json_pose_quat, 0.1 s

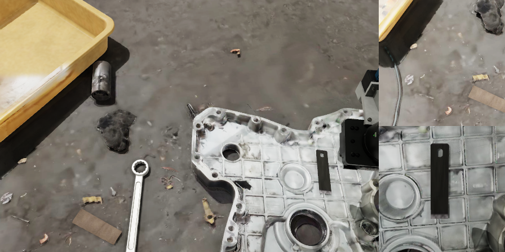R 342 -277 165, 22 -1 -97, -6 -100 0, 40. L 274 271 312, 48 -1 -87, -2 -100 0, 94. Camera 98 -18 699, 48 2 -88, 3 -100 0
{"right": {"position": [0.342, -0.277, 0.165], "rotation": [0.003, 0.993, -0.032, 0.112], "gripper": 0.040}, "left": {"position": [0.274, 0.271, 0.312], "rotation": [0.004, 0.968, -0.009, 0.250], "gripper": 0.094}}

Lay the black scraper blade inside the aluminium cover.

{"right": {"position": [0.339, -0.277, 0.171], "rotation": [0.003, 0.993, -0.031, 0.117]}}
